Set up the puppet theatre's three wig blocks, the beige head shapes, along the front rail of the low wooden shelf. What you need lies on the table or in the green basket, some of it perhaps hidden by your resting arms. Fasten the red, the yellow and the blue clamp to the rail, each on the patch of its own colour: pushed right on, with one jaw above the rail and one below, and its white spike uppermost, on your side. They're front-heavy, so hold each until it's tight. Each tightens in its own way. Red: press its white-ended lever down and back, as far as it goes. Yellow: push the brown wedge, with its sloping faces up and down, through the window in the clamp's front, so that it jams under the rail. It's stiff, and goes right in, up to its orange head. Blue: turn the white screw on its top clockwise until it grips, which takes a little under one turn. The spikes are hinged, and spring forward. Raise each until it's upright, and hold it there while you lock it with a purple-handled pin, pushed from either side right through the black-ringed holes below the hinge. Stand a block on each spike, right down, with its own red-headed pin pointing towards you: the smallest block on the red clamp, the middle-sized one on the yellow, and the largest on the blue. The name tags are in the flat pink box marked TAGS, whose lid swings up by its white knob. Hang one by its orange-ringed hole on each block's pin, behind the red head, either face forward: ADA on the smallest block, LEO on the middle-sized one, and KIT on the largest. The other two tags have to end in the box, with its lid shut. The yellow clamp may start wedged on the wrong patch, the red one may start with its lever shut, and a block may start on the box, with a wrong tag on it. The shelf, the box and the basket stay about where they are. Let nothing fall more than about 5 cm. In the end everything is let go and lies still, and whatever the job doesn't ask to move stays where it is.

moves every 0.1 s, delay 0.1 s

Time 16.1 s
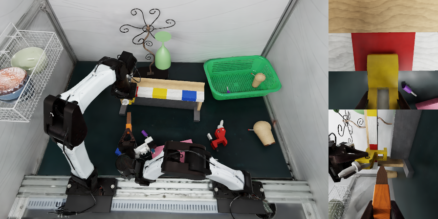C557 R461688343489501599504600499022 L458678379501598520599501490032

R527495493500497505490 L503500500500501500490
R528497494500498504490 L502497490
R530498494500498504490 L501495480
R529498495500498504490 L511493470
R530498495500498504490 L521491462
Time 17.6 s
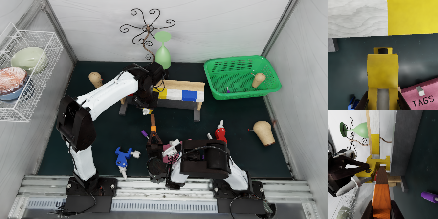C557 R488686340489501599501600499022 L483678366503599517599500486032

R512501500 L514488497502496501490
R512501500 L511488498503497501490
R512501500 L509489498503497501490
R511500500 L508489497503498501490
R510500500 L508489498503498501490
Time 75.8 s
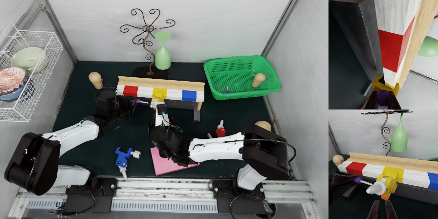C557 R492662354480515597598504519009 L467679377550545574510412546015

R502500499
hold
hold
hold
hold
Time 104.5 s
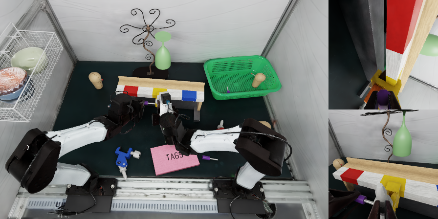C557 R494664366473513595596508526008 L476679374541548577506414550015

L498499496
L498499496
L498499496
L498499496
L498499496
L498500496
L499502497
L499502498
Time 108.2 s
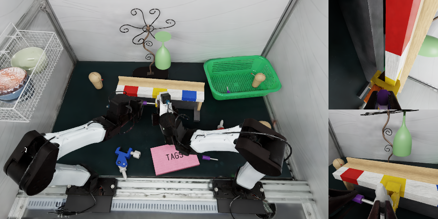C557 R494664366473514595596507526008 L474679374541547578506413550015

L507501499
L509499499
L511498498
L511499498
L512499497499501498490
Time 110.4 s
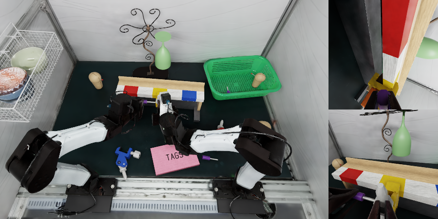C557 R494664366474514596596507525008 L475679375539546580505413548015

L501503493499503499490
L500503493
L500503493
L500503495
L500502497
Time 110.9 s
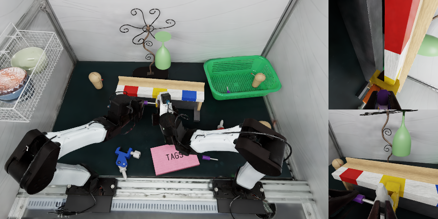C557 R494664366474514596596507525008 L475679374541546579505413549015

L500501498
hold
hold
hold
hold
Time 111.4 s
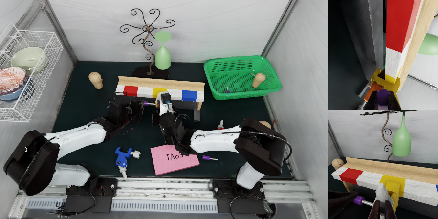C557 R494664366474514596596507525008 L475679374542546578505413549015

hold
L498501500
L496501499
L497502500
L499503502
L501503502
L501502502
L501502502
L501502502
L501503502
L501503502
L501502502
L500502502
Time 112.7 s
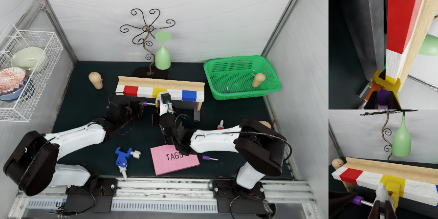C557 R494664366474514596596507525008 L475679374542546578505413549015

hold
hold
hold
hold
hold
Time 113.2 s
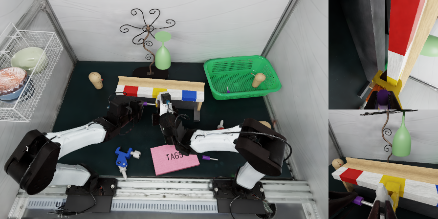C557 R494664366474514596596507525008 L475680374542547578505413549015

L501498501
L501497502
L503497502
L506496501
L508496501
L509496501
L510496500
L510497500
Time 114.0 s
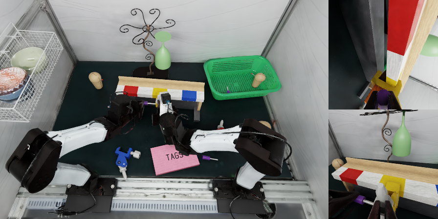C557 R494664366474514596596507525008 L475680375541547578505413549015

L512496497499500498490
L500500500500500500490
hold
hold
L502500499
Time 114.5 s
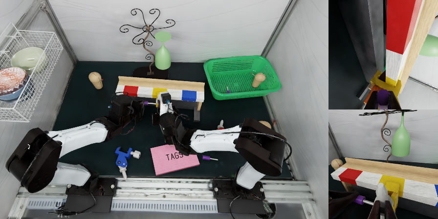C557 R494664366475514596597507525008 L476680375540547579506413549015

L499500499500500500490
L496500499
L498499497
L500498495501500500490
L501498495
L500498495
L499498496
L499498496
L499498496
L499498496
L499498497
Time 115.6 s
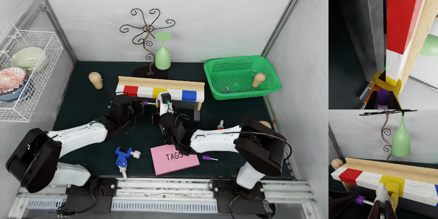C557 R494664366474514596597507525008 L476680374541547578506413549015

L498499498
hold
hold
hold
hold
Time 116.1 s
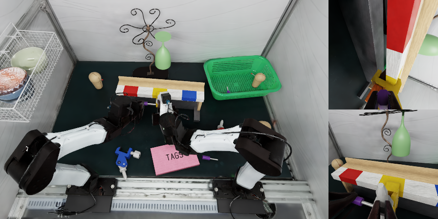C557 R494664366474514596597507525008 L475679374540546579506412548015

hold
L501499501
L501498502
L504498502
L507498501
L508498502
L509498503
L512498503
L512498503
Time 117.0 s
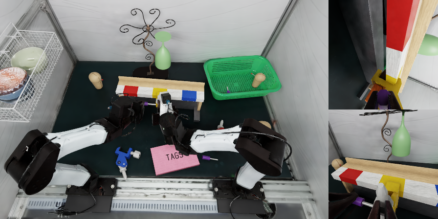C557 R494664366474514596597507525008 L476679373539546580506412547015

L514499502
L515499502499502498490
L515500502498502498490
L515500503
L515500503
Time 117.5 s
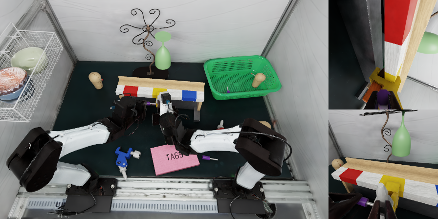C557 R494664366474514596597507525008 L478679373539545580505412547015

L514500503
L514500502
L514500502
L513500502
L514500502
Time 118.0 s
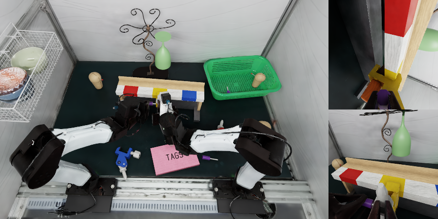C557 R494664366474514596597507525008 L482679373539545580505412547015

L515500502
L514500503
L512500503
L508500503
L507500503
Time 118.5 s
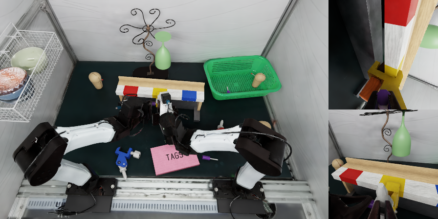C557 R494664366474514596597507525008 L484679373539546580505412547015

L506500503
L506500503
L505499502
L503499502
L500500500
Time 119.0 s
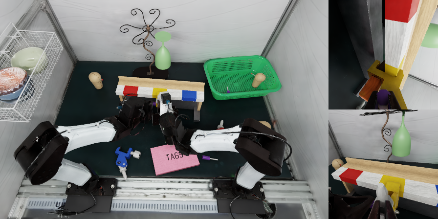C557 R494664366474514596597507525008 L485679373540546579505413548015

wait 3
R504496488
R507493476
R520483468499501497540
R532472464498502494540
R553488491493504483540
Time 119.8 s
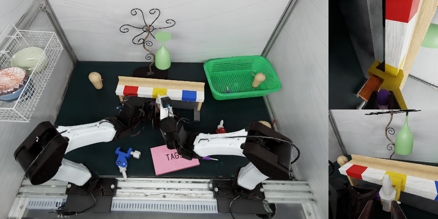C557 R495661359471514594596506529036 L485679373540546579505413548015

R567515515487505471540
R575549527480504462536 L501500499500500500514
R575569523473501458517 L501500499500500500514
R572571505468496463500 L500500500500500500512
R571566494466495468500
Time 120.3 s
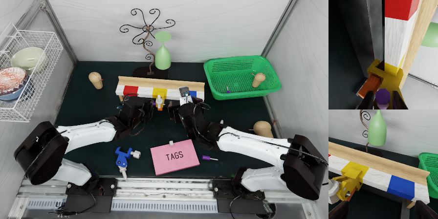C557 R520664366485537592596485522090 L486679373541546579505413548027

R572560480463495475500 L493496493
R571558470461495480500 L488491484500499502500
R568555455458495486500 L465484487500500510500
R565551444457496491500 L444482491499500518500
R556545430455497498500 L429482497499501524528
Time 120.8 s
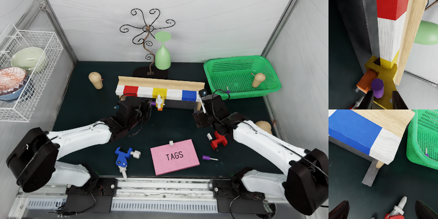C557 R549683362498574567592475530090 L482674371541545580506412547027

R550542420454499504500 L423488497496503529528
R532539427461498507500 L439495491494507528516
R518537438468498507500 L453501485493509525500
R503526457479496505500 L476508483493509518500
R499515472488496503500 L489511486494507512500
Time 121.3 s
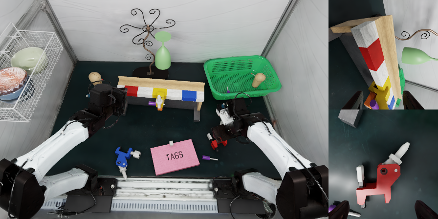C557 R566696342495595530595495532090 L456665373527551581526415545055

R499507483493497501500 L497509490495505507500
R500505487495498500500 L497505493497503505500
R502505488495498500500 L496503495498502504500
R502504489496499499500 L496501496499501503500
R502504490496499499500 L496499497
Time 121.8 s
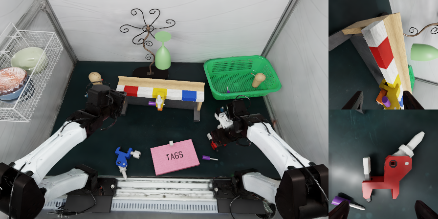C557 R565698339491597524594500535090 L455667371528557578534419547055

R502502493 L498498499
R502501497 L499498500
R501500499
hold
hold
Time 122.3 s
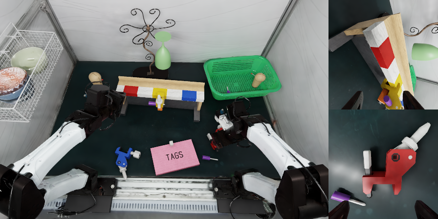C557 R565699336492597521593500536090 L454667370528557577536419547055

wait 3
R500504500
R499509499
R498516501
R497519506
R497514509
R497514510
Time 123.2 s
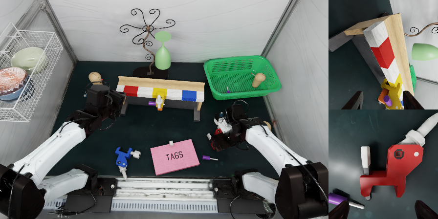C557 R566704335492598519593501536090 L454667370528557577536419547055

R497512511
R497514509
R497512508
R497508508
R497507508
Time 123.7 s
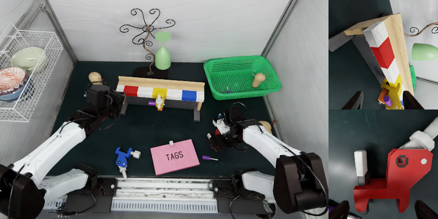C557 R565709337492598520593500536090 L454667370528557577536419547055

R497508507
R497510505
R497511505
R497507505
R498504505
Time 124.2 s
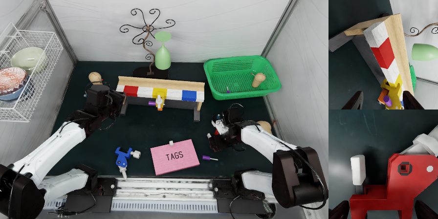C557 R565712338492598520593500536090 L454667370527557577536419547055

R498501504
R499501503
R499502502500500500460
R499502502500500500460
R499502502499500500460
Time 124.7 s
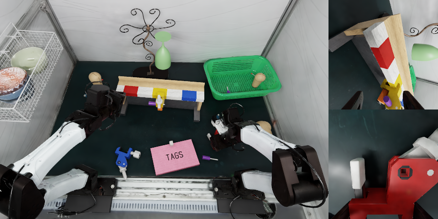C557 R565712338491597521593500536071 L454667370527557577535419547055

R499501502499500500460
R499501502500500500460
R499502501499500500460
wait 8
R500493501
R500485501
R495470501502495501490
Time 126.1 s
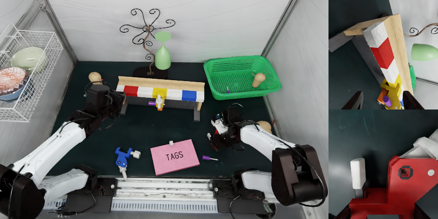C557 R564712338491597521593501536069 L454667370527557578535419547055

R489456504505491502490
R474455510514477506490
R462461514521465510490
R454472510524456511490
R450476509526453512490
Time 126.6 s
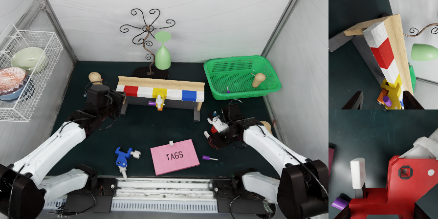C557 R558702338484595526584500554069 L454667370527557578535419547055

R446475510530451512490
R443471513533451513490
R438464517537451514490 L500487500500504507500
R435458519539451515490 L501474500501508513500
R430453520541452515490 L500452496503516524500
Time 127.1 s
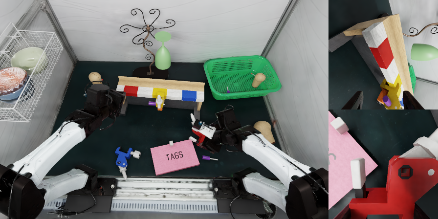C557 R542698337458585532542487590069 L454665371527557578537419546055

R426450520542453516490 L498442490503521534500
R421448518543453517490 L497448477500528541500
R416442518544454519490 L497460466496532545500
R411436516547455522490 L506491454487538543500
R406429513548456525490 L514514447480541541500
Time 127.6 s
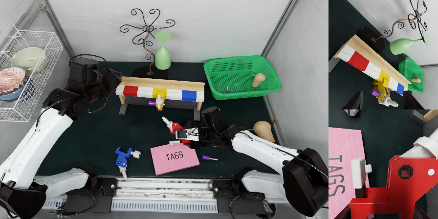C557 R518693340433569528492456590069 L454634369527555579571433522055

R405429504549457528490 L524539440472545533500
R407430497549458529490 L531552435467547527500
R420436492544464528490 L532554428464546520500
R434439490539469527490 L532550424463545514500
R457445495529479523490 L525537429467539509500
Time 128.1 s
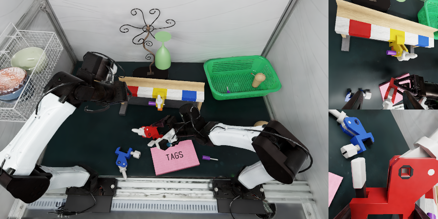C557 R488685338412547513466422552069 L464643352535583543593465492055

R473451500521487519490 L518527436471532506500
R483457503514492516490 L509515453480522503500
R486462503511494513490 L504507467486514501500
R488465503509495512490 L501503478491508501500
R489466503508496511490 L501502483493505500500
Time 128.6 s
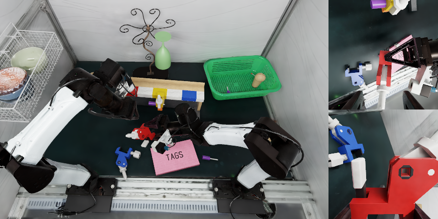C557 R482680337407537508468412536069 L469651337537592512591467473055

R490470503507497510490 L501502486494504501500
R494479502505498507490 L501503487494504501500
R497487501503499504490 L500503489495503501500
R499494500 L500502493497502500500
R500497501 L500501496
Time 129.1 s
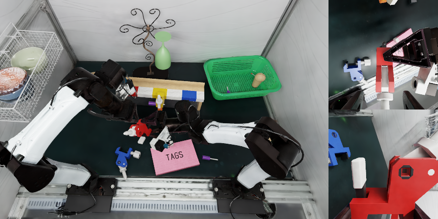C557 R479673338404529506474408529069 L469651334536593506590467472055

R501498501 L500500498
hold
hold
hold
hold
L501504498
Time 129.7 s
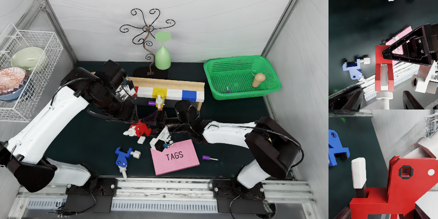C557 R479672338404528506475408529069 L470651333537593505590466472055

L503508496500500501500
L506515497
R500502501 L508519501
R500502501 L505514505502497500500
R500502501 L505512507503496499500
